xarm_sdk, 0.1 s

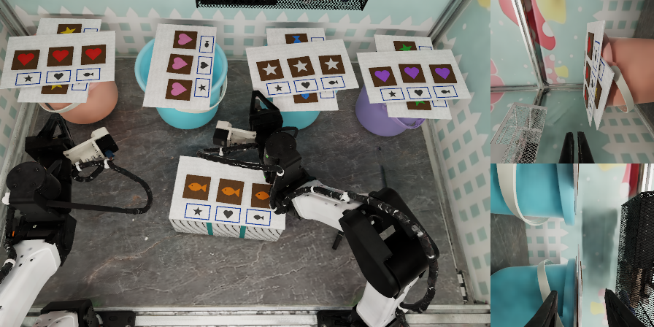R 470 -61 191, 97 22 -1, 1 1 100, 45. L 382 348 240, 98 19 -2, -2 0 -100, 0. Camera 3 -1 873, 42 -4 -91, -1 -100 5
right.set_servo_cartesian([469.9, -61.4, 190.7, 90.8, 0.4, 103.0])
right.set_gripper_position(408)
left.set_servo_cartesian([382.0, 348.1, 240.0, -91.0, 0.5, -79.2])
left.set_gripper_position(0)

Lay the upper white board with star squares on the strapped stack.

right.set_servo_cartesian([475.6, -61.3, 191.5, 90.1, 0.2, 103.0])
right.set_gripper_position(402)
left.set_servo_cartesian([382.0, 348.1, 240.1, -91.0, 0.5, -79.2])
